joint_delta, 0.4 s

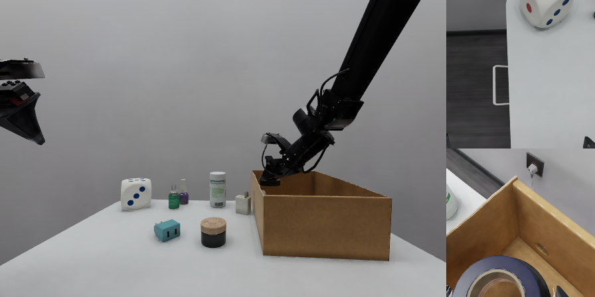R joints 11 120 70 7 -24 -21, 500 -145 94, 56 52 -64, 65 -76 -3, 58. L joints 18 45 34 -33 16 15, 258 333 205, 70 -6 -71, -8 -100 0, 78. Camera -37 -12 194, 100 1 -3, 1 -100 -1

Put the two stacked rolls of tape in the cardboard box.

R498612483660492499459 L500500500500500500501
